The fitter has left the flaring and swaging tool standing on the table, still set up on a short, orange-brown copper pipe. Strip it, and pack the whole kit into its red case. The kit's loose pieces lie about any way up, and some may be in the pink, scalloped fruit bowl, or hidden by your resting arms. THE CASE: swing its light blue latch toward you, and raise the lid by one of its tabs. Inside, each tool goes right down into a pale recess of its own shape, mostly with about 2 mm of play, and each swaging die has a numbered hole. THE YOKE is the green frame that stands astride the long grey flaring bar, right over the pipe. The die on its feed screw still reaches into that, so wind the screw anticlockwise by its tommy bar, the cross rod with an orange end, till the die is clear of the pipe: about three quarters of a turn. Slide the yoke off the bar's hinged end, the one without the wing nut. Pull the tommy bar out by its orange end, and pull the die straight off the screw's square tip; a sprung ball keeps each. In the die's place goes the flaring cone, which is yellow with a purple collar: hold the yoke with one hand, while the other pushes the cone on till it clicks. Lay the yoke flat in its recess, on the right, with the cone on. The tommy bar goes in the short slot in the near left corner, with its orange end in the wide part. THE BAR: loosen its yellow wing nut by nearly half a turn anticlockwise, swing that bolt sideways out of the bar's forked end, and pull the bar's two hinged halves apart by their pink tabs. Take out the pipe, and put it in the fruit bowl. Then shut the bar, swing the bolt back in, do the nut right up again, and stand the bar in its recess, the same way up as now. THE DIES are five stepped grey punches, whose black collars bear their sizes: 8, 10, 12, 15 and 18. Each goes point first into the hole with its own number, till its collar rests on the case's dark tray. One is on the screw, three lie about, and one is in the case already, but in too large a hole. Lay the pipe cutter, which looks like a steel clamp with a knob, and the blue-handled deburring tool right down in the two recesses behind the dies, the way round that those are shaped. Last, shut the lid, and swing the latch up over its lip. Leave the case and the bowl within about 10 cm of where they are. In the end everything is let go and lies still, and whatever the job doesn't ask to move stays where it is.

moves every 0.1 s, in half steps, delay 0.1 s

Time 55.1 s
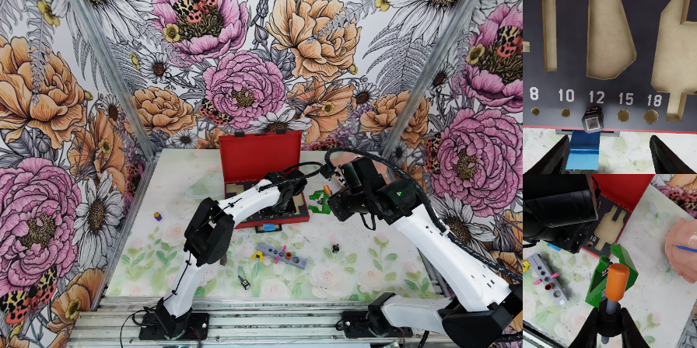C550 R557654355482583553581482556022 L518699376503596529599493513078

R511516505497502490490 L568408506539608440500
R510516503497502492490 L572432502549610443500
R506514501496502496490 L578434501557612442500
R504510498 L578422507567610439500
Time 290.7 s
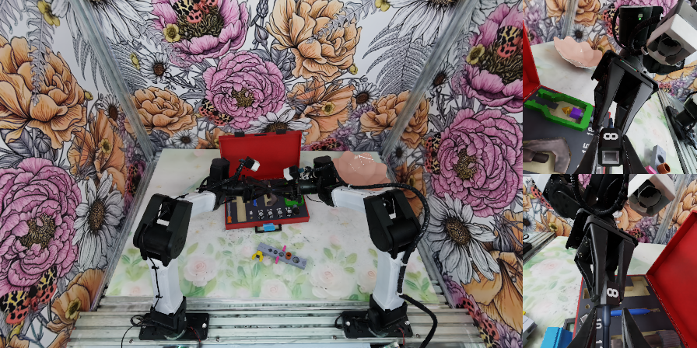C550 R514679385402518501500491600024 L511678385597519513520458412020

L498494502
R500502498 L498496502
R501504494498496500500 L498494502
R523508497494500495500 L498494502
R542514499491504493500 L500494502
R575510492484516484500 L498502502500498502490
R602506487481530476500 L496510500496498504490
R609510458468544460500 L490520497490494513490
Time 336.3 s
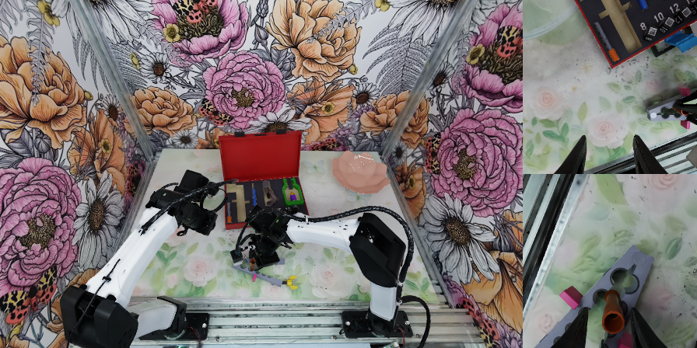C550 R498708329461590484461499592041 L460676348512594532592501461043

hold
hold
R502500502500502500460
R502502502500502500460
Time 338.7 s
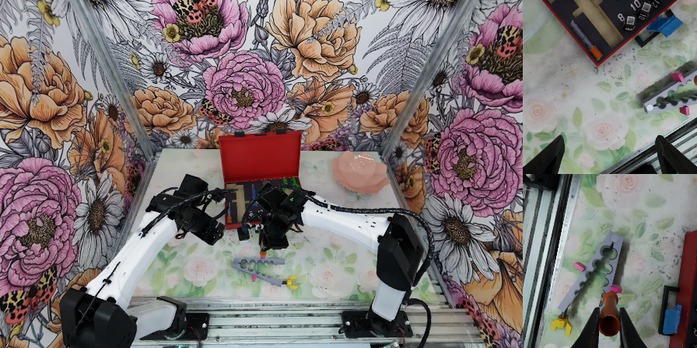C550 R507687337461591490479502598019 L463680344522594527580498441088

R604408592506558505490 L556526446521610474500
R612436593504562502490 L562524451523612472500
R618454596502564502490 L566524453525612473500
R618462596504564502490 L583528463525604473500
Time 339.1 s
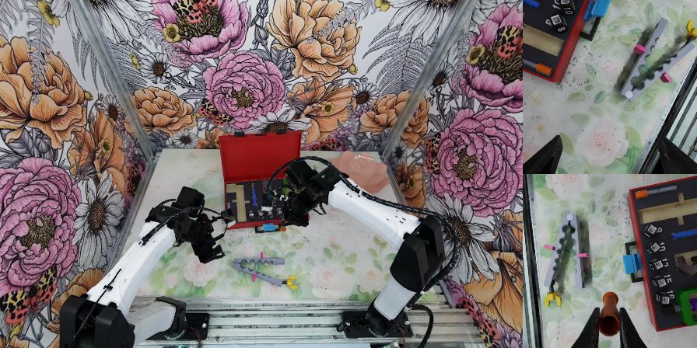C550 R524677354459591504511501599019 L470687336542590515541496409091

R618466596504564502490 L596538467521598474500
R618468594506564503490 L626538472515576478500
R616466598506564503490 L646532476510554479500
R615466604508564503490 L657524484508534479500
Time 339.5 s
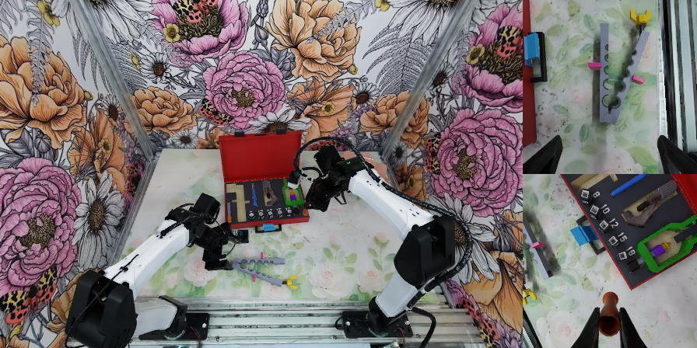C550 R545677369464592516545502589019 L484694330551586498495500400091

R612468609508564503490 L656520492504516480500
R613478607506566501490 L618532493497504488500
R615482608504566500490 L583540493495496493500
R615480608506566499490 L546524501497492494500
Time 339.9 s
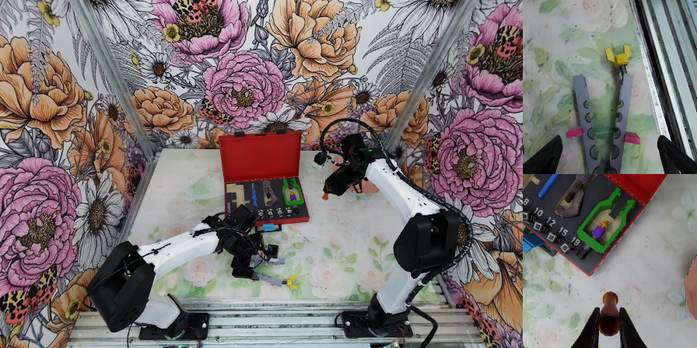C550 R564676385472592528573501569019 L505701325553584489479501402091

R617476608506568499490 L524510505499492494500
R618478610506568499490 L512500503499494494500
R620478612508568501490 L508500501
R618498610508566501490 L504500496
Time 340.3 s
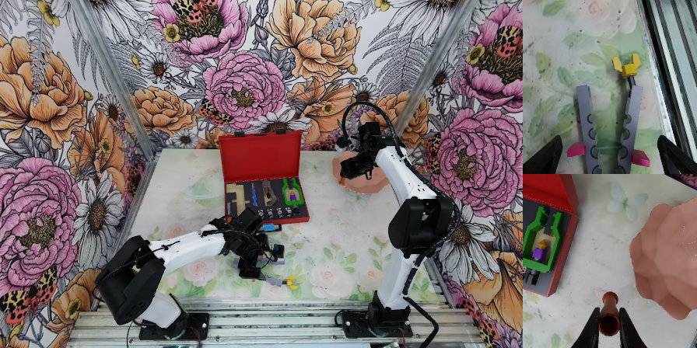C550 R583675404485592537592499540019 L508703327555583491482502402091

R617516604508566499490 L505502494
R606546593506560499490 L503502494
R599566588506556499490 L503498494
R587572586510548499490 L502498496
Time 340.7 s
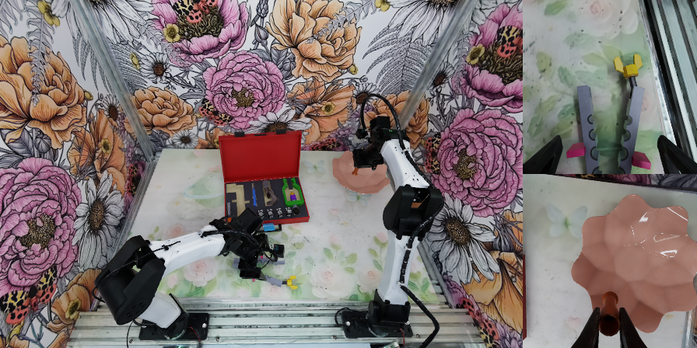C550 R601683419497592540600499510019 L508704327555583492484501401091

R582568592516544500490 L502498496
R555562563514530498490 L502498496
R532558534508520499490 L502498496
R514528518508512499490
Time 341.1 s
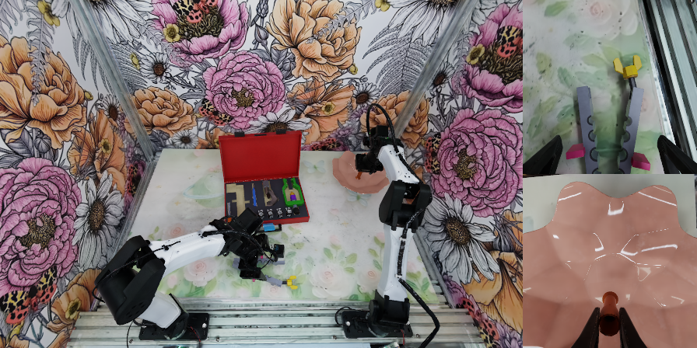C550 R612700428504592538600499490019 L509703327556583491483501401091

R508502519510506497490
R508488521510504497490
R506484519510504497490
R506484515508504497490
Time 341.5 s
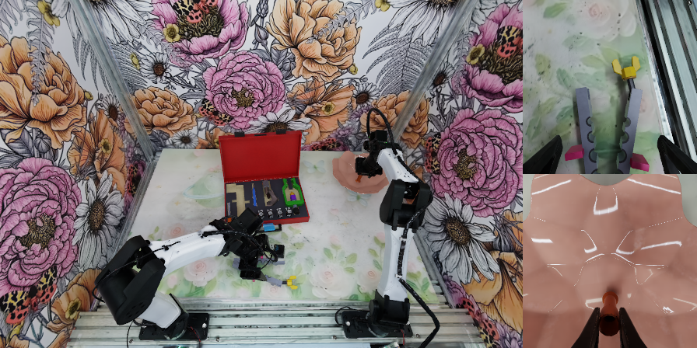C550 R613704428505592538599500488019 L509703326556582491483501401091

R506484515508504497490
R505486511506502497490
R503488508
R502490504
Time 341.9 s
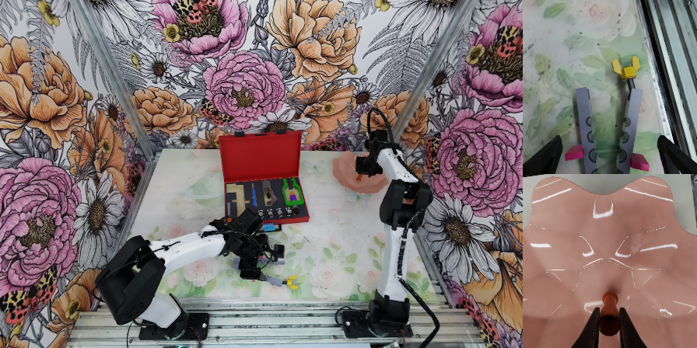C550 R613703429507591540599499486019 L509703326556582491483501401091

R500490502
R498492502
R498492500
R498492500
